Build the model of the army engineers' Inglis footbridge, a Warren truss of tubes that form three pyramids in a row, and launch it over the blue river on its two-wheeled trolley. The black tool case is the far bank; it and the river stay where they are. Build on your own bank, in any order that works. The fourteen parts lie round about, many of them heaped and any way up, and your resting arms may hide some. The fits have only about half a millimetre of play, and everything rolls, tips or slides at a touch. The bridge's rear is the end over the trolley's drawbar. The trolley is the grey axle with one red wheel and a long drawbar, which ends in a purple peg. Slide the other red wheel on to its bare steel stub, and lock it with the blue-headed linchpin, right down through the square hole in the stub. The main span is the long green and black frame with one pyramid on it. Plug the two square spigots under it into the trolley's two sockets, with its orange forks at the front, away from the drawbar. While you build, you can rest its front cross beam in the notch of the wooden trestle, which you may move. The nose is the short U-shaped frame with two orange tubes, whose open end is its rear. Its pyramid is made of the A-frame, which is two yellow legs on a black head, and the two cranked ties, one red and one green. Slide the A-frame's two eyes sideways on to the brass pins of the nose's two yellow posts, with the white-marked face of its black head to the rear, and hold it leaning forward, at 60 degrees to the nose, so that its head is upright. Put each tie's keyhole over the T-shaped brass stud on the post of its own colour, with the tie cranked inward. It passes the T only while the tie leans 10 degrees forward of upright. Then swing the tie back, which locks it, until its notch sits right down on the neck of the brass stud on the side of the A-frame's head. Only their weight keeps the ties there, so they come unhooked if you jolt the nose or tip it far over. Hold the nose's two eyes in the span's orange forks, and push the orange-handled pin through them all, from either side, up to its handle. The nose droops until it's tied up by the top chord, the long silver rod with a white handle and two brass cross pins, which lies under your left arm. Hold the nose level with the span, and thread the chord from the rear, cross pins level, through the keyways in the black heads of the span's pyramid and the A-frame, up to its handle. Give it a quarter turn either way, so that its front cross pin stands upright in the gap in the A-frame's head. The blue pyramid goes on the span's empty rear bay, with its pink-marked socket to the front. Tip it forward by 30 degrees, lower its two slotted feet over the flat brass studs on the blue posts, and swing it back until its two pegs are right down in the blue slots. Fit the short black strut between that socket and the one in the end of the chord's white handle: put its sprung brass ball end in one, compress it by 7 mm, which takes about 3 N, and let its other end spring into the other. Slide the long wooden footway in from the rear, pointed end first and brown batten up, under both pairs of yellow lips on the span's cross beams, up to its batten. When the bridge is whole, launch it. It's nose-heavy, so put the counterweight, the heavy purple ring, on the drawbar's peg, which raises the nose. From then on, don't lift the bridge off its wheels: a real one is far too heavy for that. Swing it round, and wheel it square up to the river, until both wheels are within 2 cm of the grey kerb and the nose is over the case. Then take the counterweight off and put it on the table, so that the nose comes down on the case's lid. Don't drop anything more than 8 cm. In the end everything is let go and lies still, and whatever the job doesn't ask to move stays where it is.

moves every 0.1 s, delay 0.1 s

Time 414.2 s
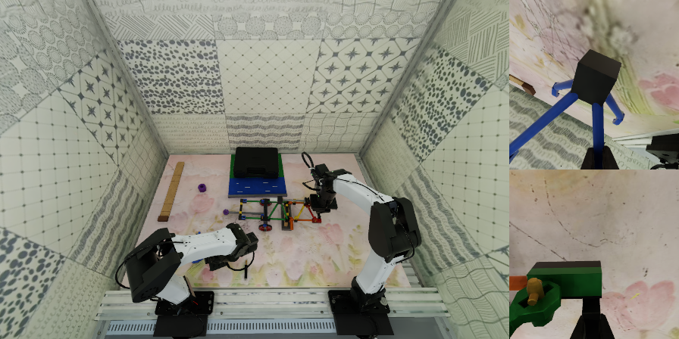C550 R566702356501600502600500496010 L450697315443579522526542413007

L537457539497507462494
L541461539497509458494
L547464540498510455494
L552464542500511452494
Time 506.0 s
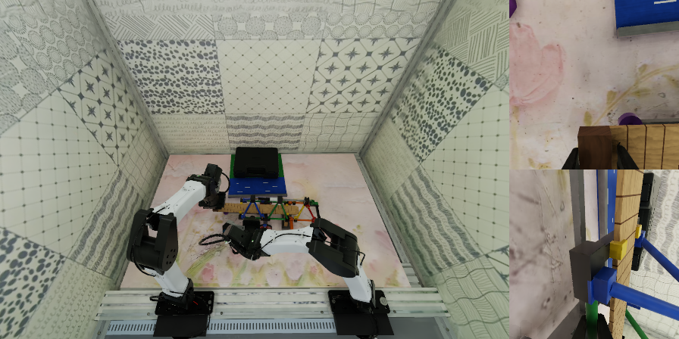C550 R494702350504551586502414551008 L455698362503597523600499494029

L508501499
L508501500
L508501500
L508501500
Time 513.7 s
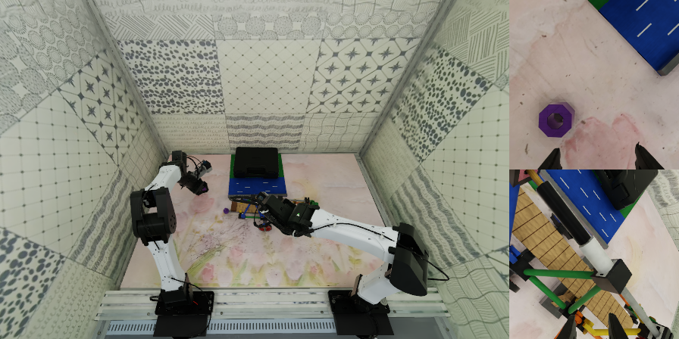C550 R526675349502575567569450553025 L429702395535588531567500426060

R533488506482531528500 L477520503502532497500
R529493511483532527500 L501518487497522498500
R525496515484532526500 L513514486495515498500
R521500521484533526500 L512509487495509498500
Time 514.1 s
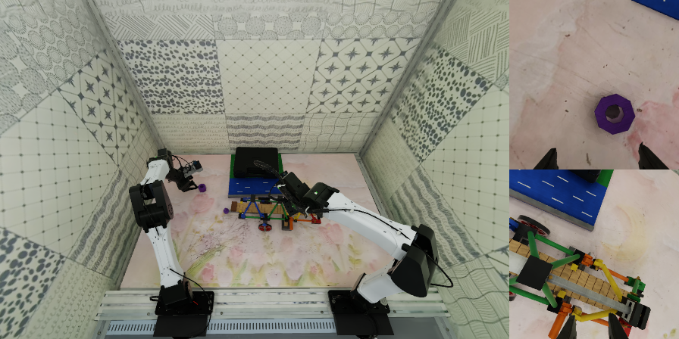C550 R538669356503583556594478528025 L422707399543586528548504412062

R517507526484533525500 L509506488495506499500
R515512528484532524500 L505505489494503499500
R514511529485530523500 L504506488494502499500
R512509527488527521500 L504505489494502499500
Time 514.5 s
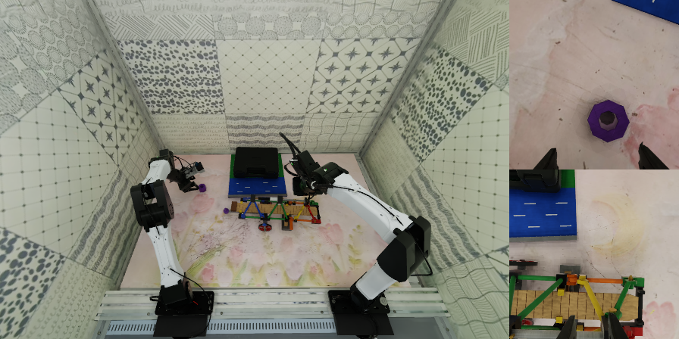C550 R546670368502589545600502492025 L423707399544586527545505411062

R511507525489523519500 L504506489494502499500
R505507515491516515500 L503505489494502499500
R501507509493511511500 L503504492495501500500
R497507501494505507500 L502501495497501500500
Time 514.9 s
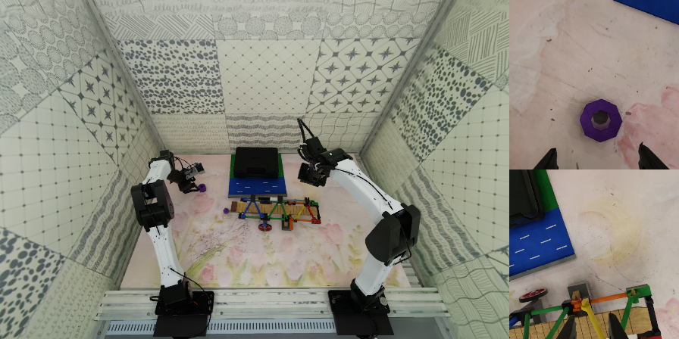C550 R551670377498592540594515468025 L424708397545586523544501410062

R495507498495501504500 L501500497
R494506498496499503500
R495507497497499502500
R495506498497499502500 L498500500
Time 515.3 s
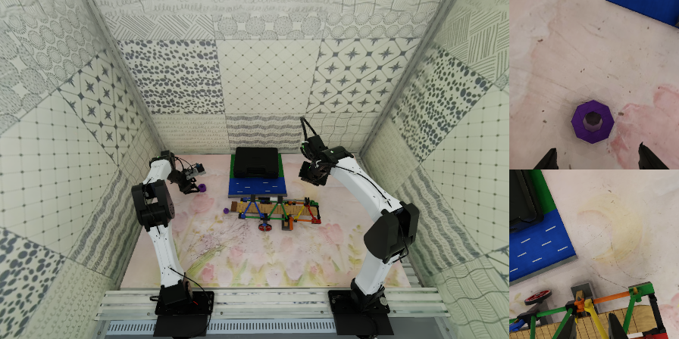C550 R551670377497592539592517466025 L424708396546586521543500410062

R495506498497498502500
R496506498498498501500
R497504499
R499502499
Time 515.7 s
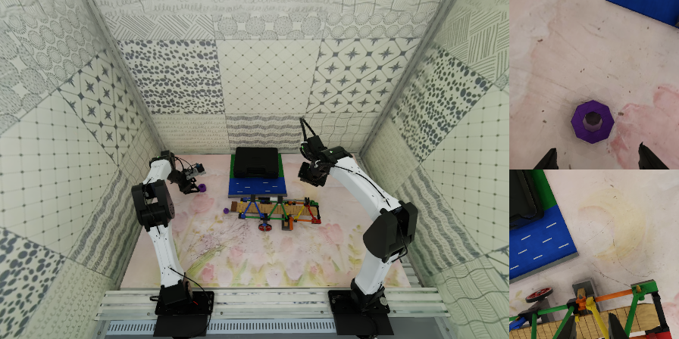C550 R550671377496593537592518466025 L424708396546586521543500410062

hold
hold
hold
hold
hold
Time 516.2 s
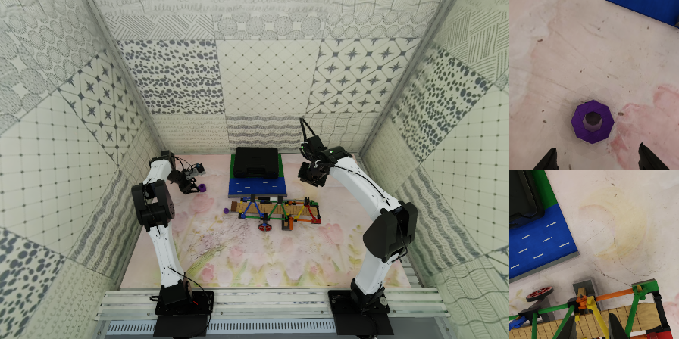C550 R550671376495593536592518466025 L424708396546586521543500410062

hold
hold
hold
hold
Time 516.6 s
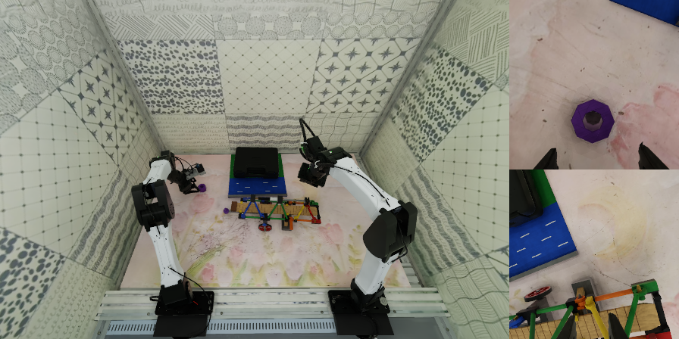C550 R550672376495593536593518467025 L424708396545587521543500410062

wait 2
L503497499499494501500
L505494497499488502500
L505491497499478502500
L504482502502471501500
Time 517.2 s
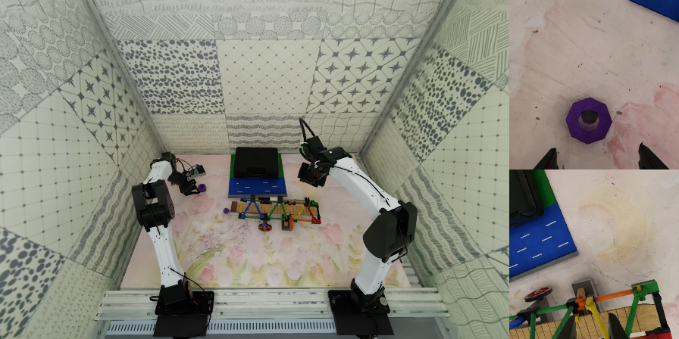C550 R550672377495593536593518467025 L425712393543588520550495413062

L500481512505472501500
L497486518507475500500
L497496518506483500500
L500502513504489500500
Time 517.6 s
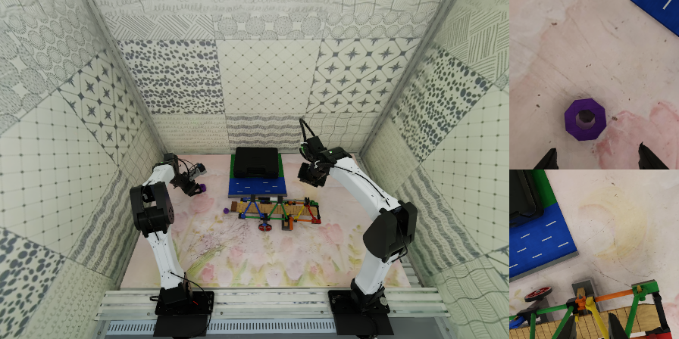C550 R550672377495593536593518467025 L426710394537588530568497427062

L501498510504494500500
L501496508503497500500
L500496504502498500500
L500496503
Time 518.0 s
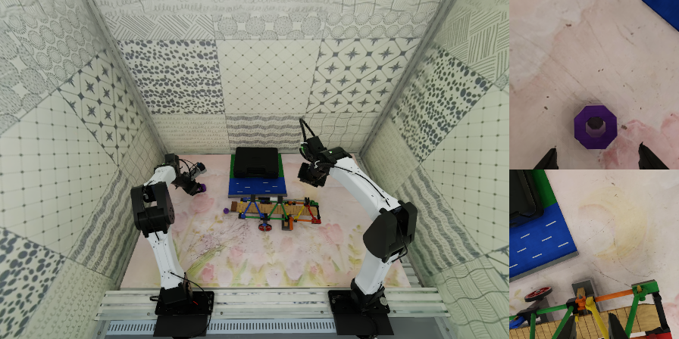C550 R550672377495593536593518467025 L426710396535587533570498429062

L500496503
L500496503
L500497503
L501497502
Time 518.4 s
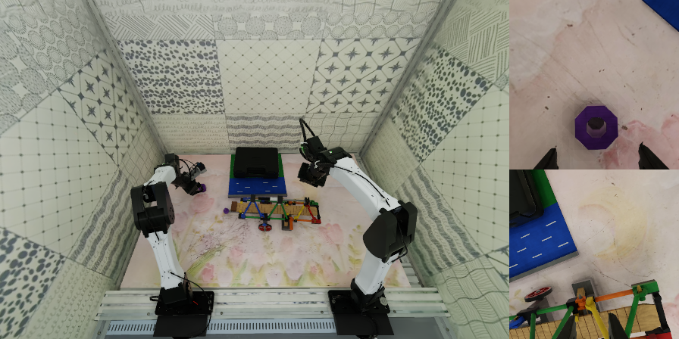C550 R550672377495593536593518467025 L426710397535587534571498430062

L501497501
L501497500
L501498499
L500498499
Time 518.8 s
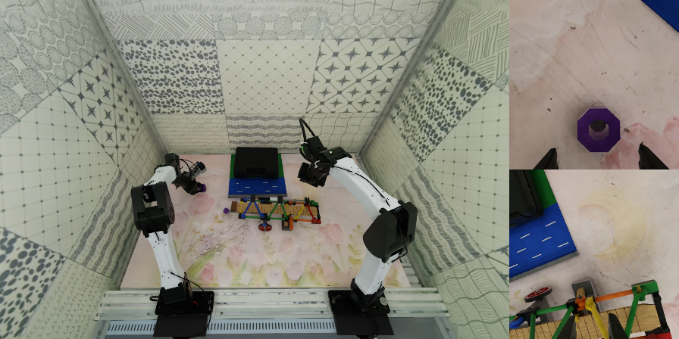C550 R550672377495593536593518467025 L426710397535587534572499430062

L500497499
L500496500
L500496500
hold
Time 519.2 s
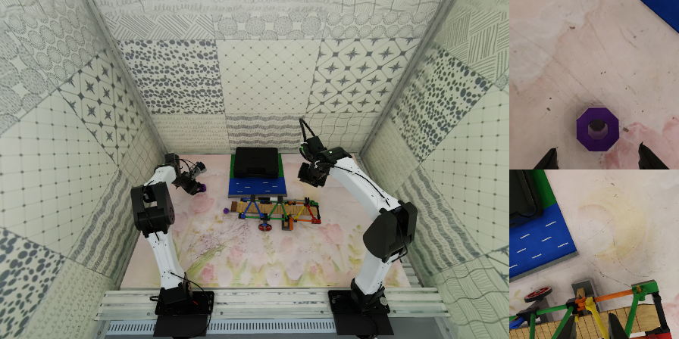C550 R550672377495593536593518467025 L426709397535587535572499430062

hold
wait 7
L503509502499499500500
L505515504498499500500
L504516505
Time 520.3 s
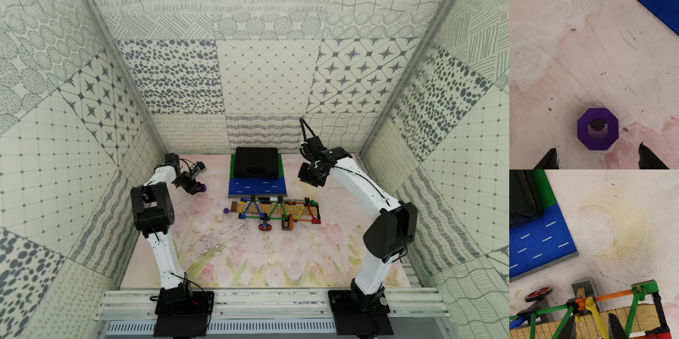C550 R550672377495593537593518467025 L427709397535587535572500430062

L504519505
L502523505498498499500
L501526505497498499500
L501525503497498499500
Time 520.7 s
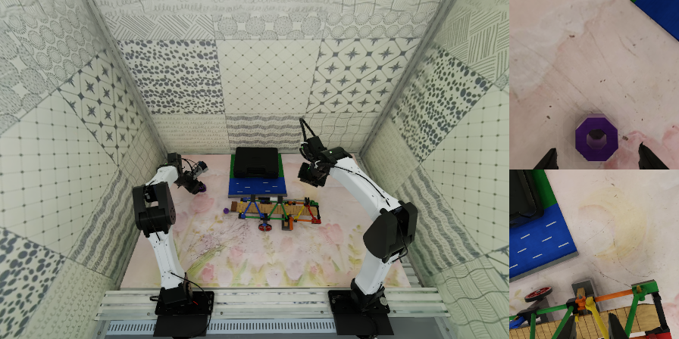C550 R550672377495593537593518467025 L428710398534587536572500430062

L501524503497498499500
L501522503
L502523503
L502525502
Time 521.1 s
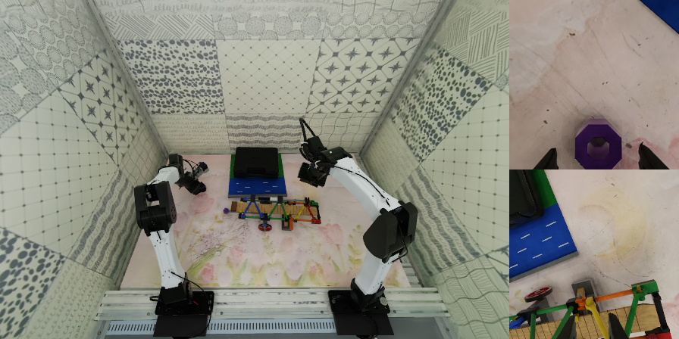C550 R550672377495593537593518467025 L428713399534587536572500431062

L502523501497499500500
L501521501497499500500
L500518501
L499517500
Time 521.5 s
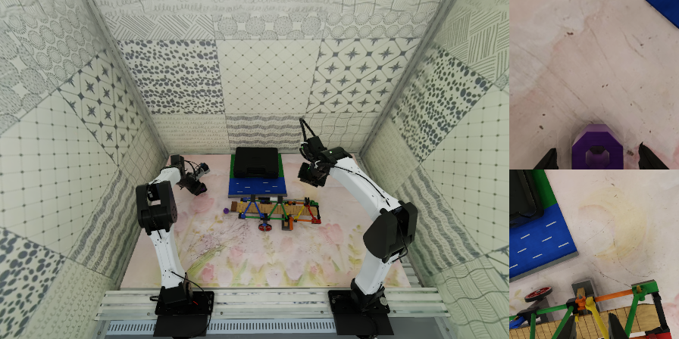C550 R550672377495593537593518467025 L429714400534587536572500431062

L499517500
L499517500497500499500
L499514500
L499507501
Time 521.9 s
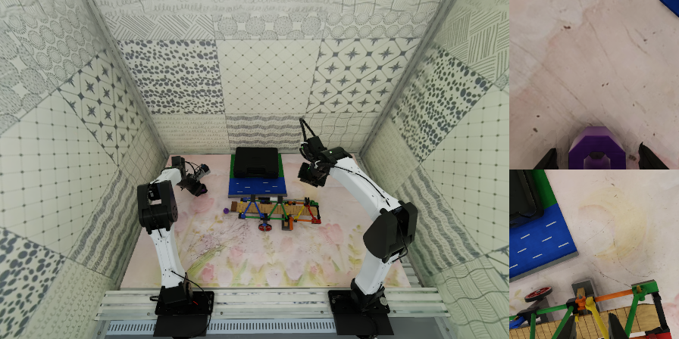C550 R550671377495593537593518467025 L429718399535588533573498431062

L499500502
L499500502
L499500502
hold
hold
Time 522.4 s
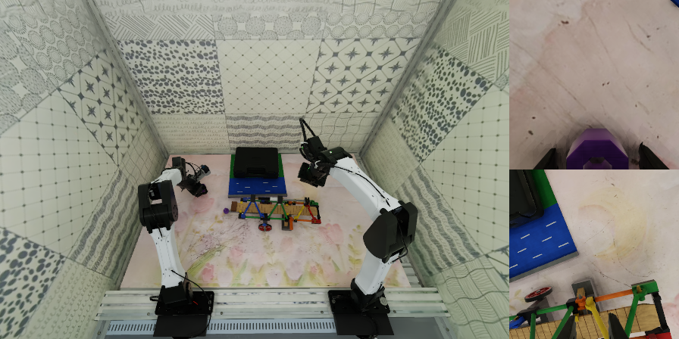C550 R550671377495593537593518467025 L429718400534588534573498431062

hold
hold
L501500500500500500460
L501500500500500500460
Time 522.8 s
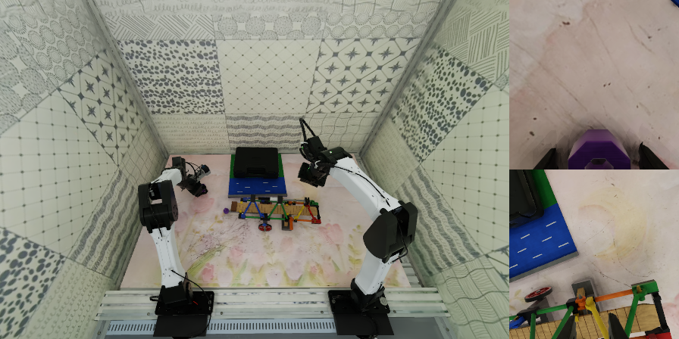C550 R550671377495593537593518467025 L429718400534587534573498431043

L501500499500500500460
L500500499500500500463
L500500499500500500463
L500500499500500500463
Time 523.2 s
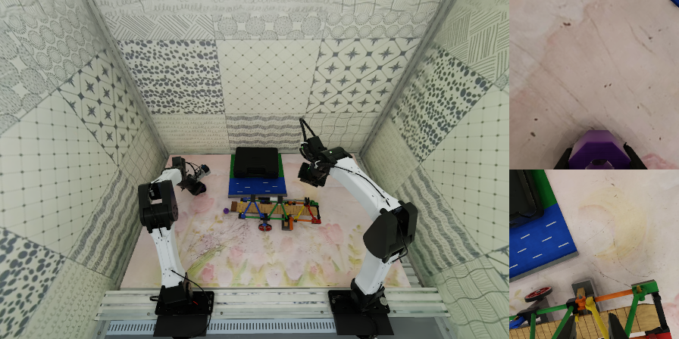C550 R550671377495593537593518467025 L429718400535587534572498431038

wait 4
L500490501
L499480502502500500490
L500473502
L501468501
L503461501502501500490
L504455501504502501490
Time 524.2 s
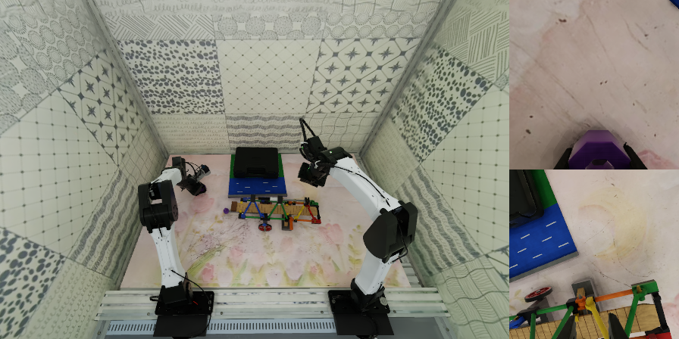C550 R550671377495593537593518467025 L429718398535588531572495431038

L509447499506505500490
L514441496508509499490
L522444487507514499490
L529451477505518498490
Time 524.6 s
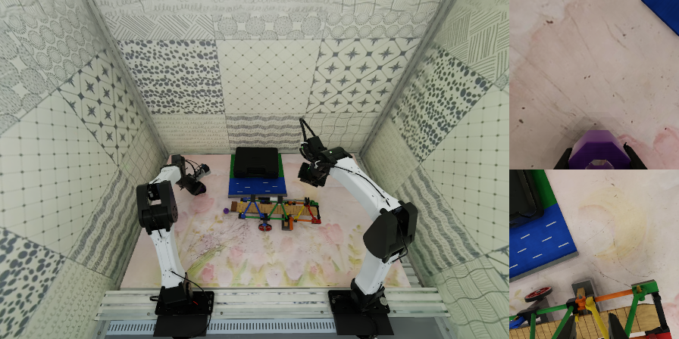C550 R550671377495593537593518467025 L431712395536589527569494428038

L537458469505522496490
L542464461503526495490
L545466457503528493490
L546464457505530492490
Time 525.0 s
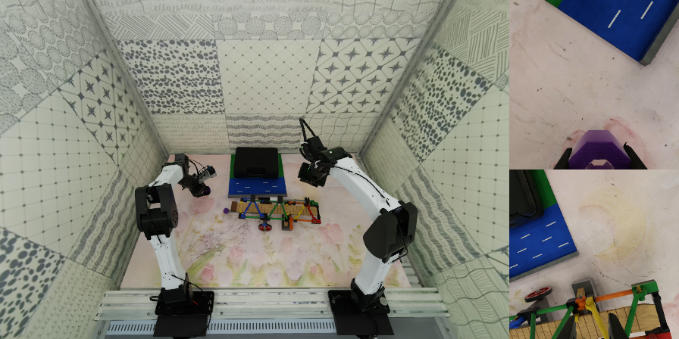C550 R550671377495593537593518467025 L441706385543589518552492415038

L547463456506530490490
L547462455506531489490
L547465456506529489490
L546468455505528489490
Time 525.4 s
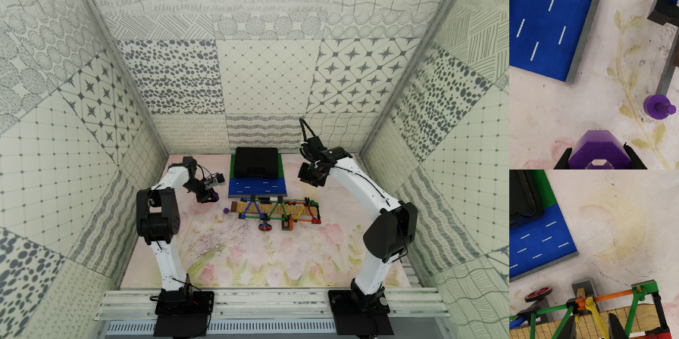C550 R550671377495593537593518467025 L454701373551586506525492404038

L539475461504523490490
L531480469504517491490
L520486480504511492490
L513489487503506493490
